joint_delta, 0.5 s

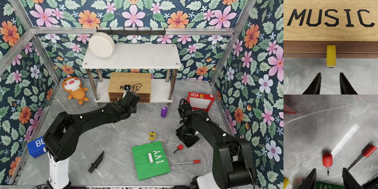R joints 9 84 53 -60 2 65, 230 -276 67, -1 -4 -100, -82 -57 3, 45. L joints -41 113 82 -15 -29 -29, 442 23 126, 77 -3 -64, -3 -100 1, 33. Camera -130 -44 883, 64 -1 -76, 0 -100 1

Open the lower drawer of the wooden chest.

R502495470536480489501 L500500500500500500501
